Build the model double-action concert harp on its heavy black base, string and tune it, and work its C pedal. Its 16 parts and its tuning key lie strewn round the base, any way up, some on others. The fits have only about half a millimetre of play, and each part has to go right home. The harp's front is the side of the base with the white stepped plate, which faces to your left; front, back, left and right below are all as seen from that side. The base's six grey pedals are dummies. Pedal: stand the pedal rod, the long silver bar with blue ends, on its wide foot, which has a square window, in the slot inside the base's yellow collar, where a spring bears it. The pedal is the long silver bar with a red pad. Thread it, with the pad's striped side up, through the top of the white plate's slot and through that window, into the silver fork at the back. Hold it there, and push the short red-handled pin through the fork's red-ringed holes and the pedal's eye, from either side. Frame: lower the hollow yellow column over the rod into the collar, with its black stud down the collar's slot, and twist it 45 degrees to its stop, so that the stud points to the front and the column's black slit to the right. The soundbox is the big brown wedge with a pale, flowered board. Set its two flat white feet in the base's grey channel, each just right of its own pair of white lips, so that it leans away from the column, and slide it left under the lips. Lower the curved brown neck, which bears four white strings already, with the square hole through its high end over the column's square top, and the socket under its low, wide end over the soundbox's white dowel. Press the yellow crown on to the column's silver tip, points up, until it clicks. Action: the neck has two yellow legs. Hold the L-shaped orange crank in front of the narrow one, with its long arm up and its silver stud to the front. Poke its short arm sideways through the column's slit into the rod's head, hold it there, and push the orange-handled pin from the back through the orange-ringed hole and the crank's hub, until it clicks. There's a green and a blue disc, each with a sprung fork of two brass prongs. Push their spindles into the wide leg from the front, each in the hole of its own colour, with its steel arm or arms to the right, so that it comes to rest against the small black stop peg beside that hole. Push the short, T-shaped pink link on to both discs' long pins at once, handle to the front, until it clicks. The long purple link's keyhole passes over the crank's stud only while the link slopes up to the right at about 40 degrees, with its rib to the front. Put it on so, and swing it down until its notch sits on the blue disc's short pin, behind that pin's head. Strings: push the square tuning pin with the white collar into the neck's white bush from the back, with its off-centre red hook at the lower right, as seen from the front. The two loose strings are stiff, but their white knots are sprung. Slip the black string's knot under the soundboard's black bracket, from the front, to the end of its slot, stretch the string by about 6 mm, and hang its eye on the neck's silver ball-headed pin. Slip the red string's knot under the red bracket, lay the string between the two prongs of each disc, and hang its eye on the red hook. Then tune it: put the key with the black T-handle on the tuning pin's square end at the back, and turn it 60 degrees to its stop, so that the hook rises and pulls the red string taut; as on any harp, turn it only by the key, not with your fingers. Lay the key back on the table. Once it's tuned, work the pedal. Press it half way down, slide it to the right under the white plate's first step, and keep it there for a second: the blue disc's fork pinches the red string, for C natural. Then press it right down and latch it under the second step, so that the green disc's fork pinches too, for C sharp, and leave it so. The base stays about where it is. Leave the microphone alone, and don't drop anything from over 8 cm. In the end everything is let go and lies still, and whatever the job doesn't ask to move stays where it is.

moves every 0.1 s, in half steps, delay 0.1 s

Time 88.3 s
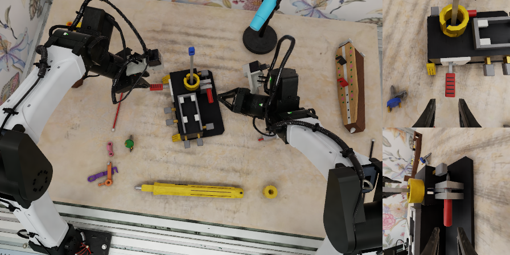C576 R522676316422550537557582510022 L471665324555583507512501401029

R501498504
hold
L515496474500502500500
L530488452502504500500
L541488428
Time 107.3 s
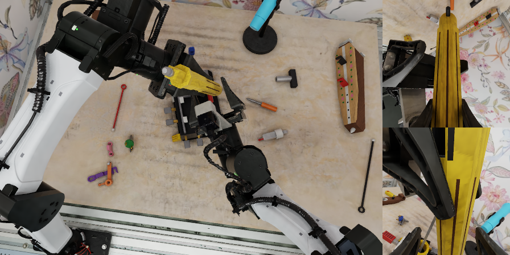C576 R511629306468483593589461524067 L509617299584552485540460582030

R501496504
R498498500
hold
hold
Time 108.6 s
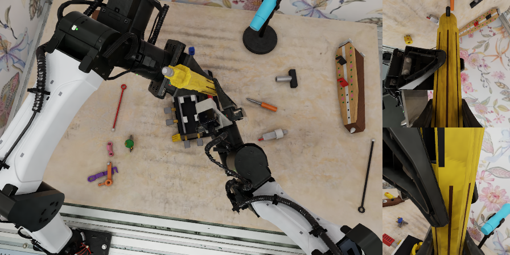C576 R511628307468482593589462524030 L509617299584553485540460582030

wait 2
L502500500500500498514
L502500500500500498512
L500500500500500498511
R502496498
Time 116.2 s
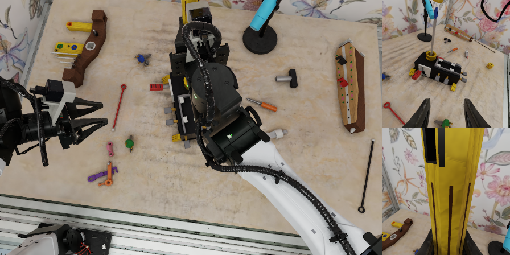C576 R502604329482501598598501518030 L454637292590532529538475411042

L542482561500500498500
L549482564504500499500
L562486572504504499500
L547484562
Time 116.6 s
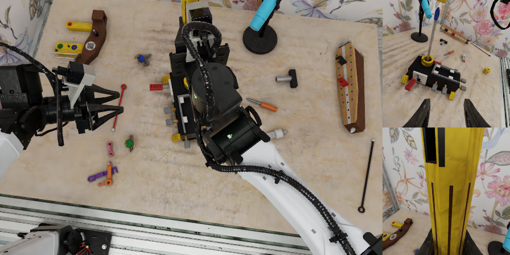C576 R502604329482501598598501518030 L463639299592531523533468411042

L545482565508498499500
L551480568510496497500
L565482576510498497500
L549480564510496497500
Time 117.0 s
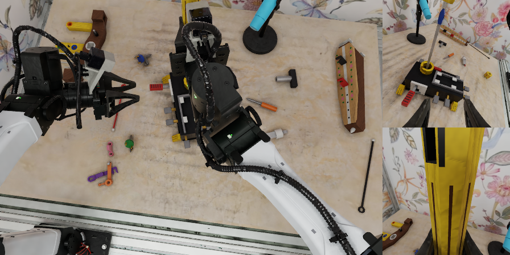C576 R502604329482501598598501518030 L471641307593531519530464411042

L542476561510494497500
L538472556509492495500
L542472555509494495500
L539476549509494495500
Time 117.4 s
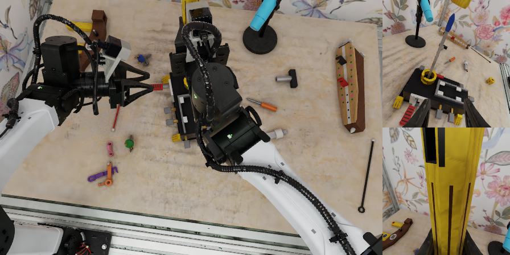C576 R502604329482501598598501518030 L478642313594529517528462412042

L528474545512494496500
L524470541512494496500
L521470538514494498500
L523472535512494498500
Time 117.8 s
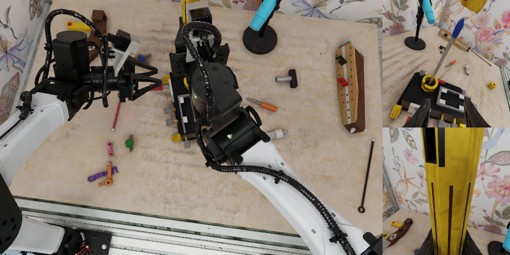C576 R502604329482501598598501518030 L482643317594528517528460413042

L522474531512494498500
L521476534512494496500
L521474534512494496500
L516472532514494498500
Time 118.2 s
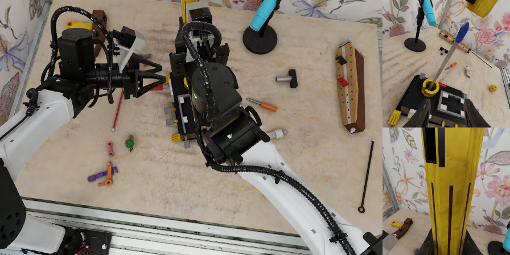C576 R502604329482501598598501518030 L484643319595527517528459413042

L514470526514494498500
L509470523514494498500
L509470521514494498500
L509472519514496498500
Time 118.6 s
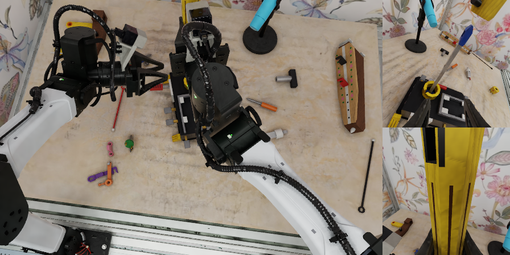C576 R502604329482501598598501518030 L485643320595527518528459413042

L509474519514496500500
L506476517512496500500
L504482512508496499500
L501492506
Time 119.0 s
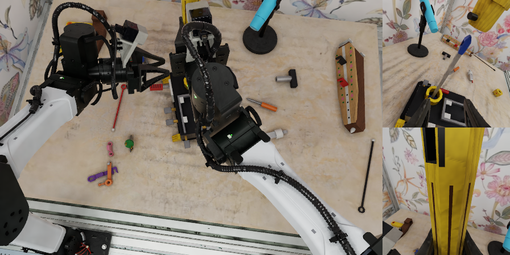C576 R502604329482501598598501518030 L486640322594526521530463412042

hold
hold
hold
L499502496
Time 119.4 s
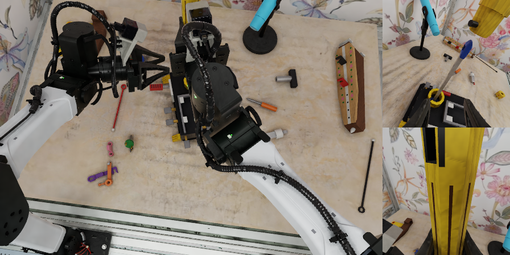C576 R502604329482501598598501518030 L486640323594525522530464412042

L499502496
L499502496
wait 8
R504504501
R509508505500502500490
R509508505
R509512505
R509516505
R509516505
R509516505
R508518503
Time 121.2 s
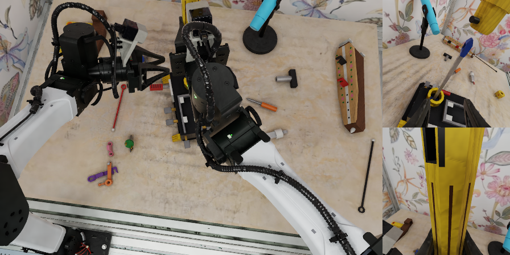C576 R502604329482501598598501518030 L486640323594525522530463412042

R508518503
R504516503
R502508502
hold
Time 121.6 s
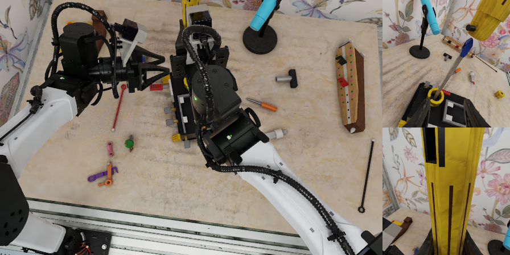C576 R502606328482501598598501518030 L486640323594525522530463412042

R502504502
R502504502
R502504502
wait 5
R500504502
R500502502
hold
R498504500
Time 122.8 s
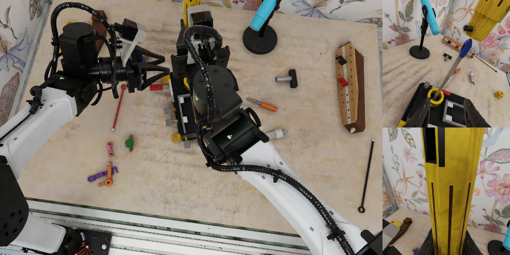C576 R503606329482501598598501518030 L486640322594525522530463412042

R498504500
R498508500
R498508500
R498508500
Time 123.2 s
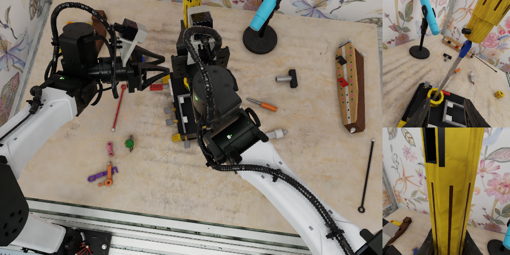C576 R503607329482501598598500518030 L486640322594525522530463412042

R498508500
R498510498
R498510498
R498512500
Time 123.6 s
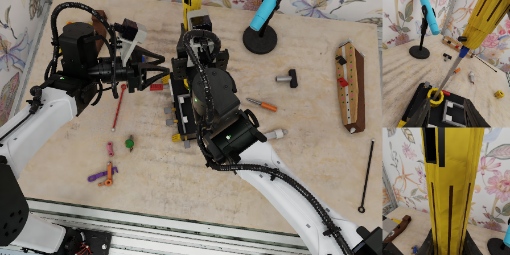C576 R503609329482502598598500518030 L486640322594525522530463412042

R498512500
R498508500
hold
R498496498
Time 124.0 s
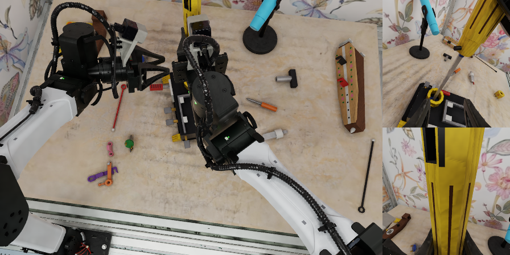C576 R502613329482502598598500518030 L486640322594525522530463412042

R500492498
R500492498
R498492498
R498492498
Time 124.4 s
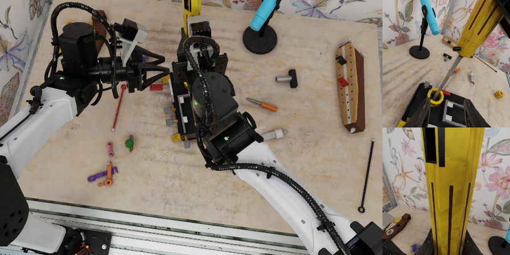C576 R502613329482502598598500518030 L486640322594525522530463412042

R500494498
R500494498
R500496498
hold
hold
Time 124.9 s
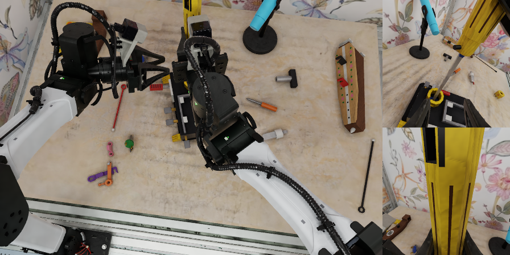C576 R502612329482501598598501518030 L486640322594525522530463412042

hold
R496514499
R494532497
R494550497
R496562501
R494566503
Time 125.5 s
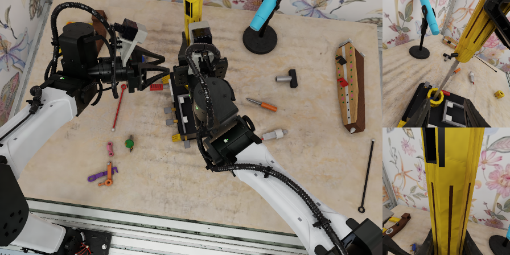C576 R503617329483501598598501517030 L486640322594525522530463412042

R494564503
R496554503
R496548501
R496544501
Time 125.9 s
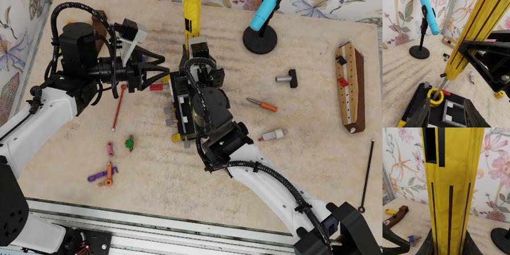C576 R503628329483503598598500517030 L486640322594525522530463412042

R496544501
R496544501
R496544501
R496542501
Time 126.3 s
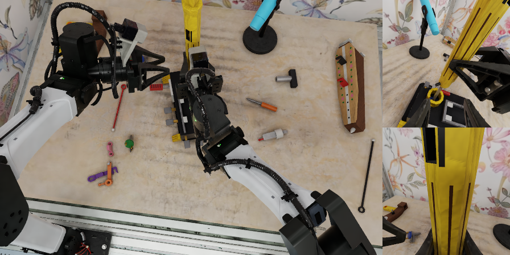C576 R503636329483502598598500517030 L486640322594525522530463412042

R496540501502498502490
R496526499
R496524499
R496520501
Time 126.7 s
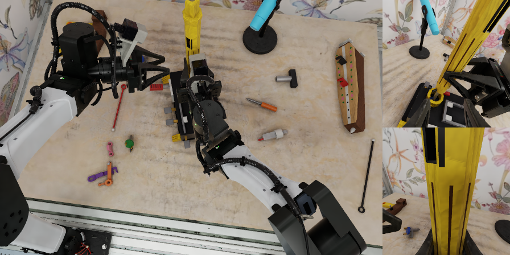C576 R503641329483502598598500517030 L486640322594525522530463412042

R496524501
R496526501
R496526501
R496524501
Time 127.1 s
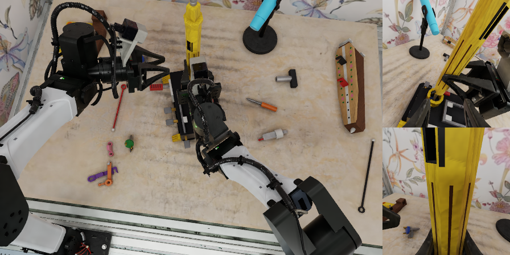C576 R503644329483501598598501517030 L486640322594525522530463412042

R496524501
R496526501
R496522501
R496518501
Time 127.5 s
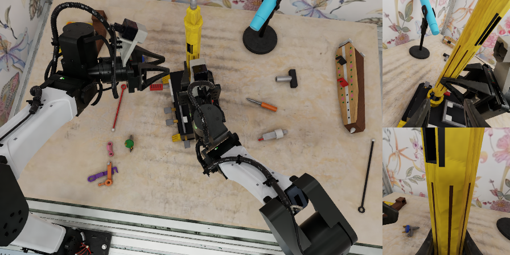C576 R503646329483500598598501517030 L486640322594525522530463412042

R498512500
R498510500
R496512501
R496512501
